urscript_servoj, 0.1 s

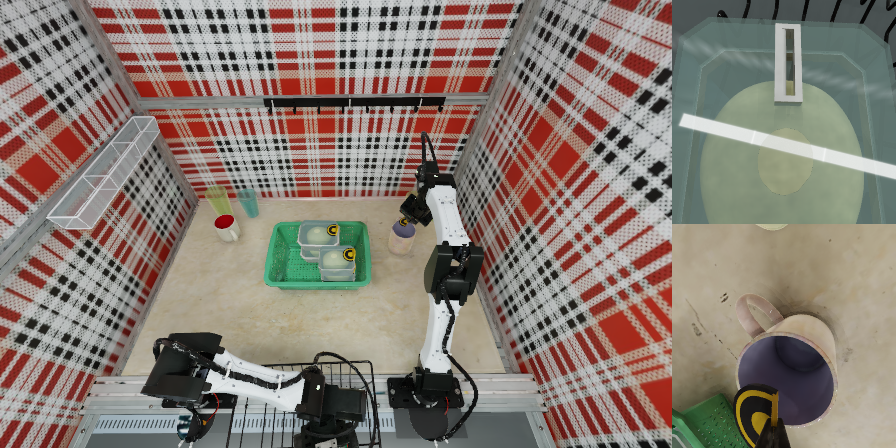R joints -4 124 125 -73 -6 37, 485 -322 167, 32 7 -95, -60 -76 -26, 2. L joints -97 107 66 -35 39 65, -148 -47 43, -64 -11 -76, -22 98 5, 94. Camera -123 -72 866, 65 1 -76, 0 -100 -1
servoj([-0.0655, 2.1595, 2.1883, -1.2815, -0.0969, 0.6465]) # right
rq_move(250) # right
servoj([-1.6854, 1.8693, 1.1441, -0.6088, 0.6753, 1.1358]) # left
rq_move(2) # left

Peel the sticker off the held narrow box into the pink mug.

servoj([-0.0675, 2.1655, 2.1932, -1.2851, -0.1001, 0.6478]) # right
rq_move(255) # right
servoj([-1.6905, 1.8680, 1.1419, -0.5829, 0.7006, 1.1551]) # left
rq_move(0) # left
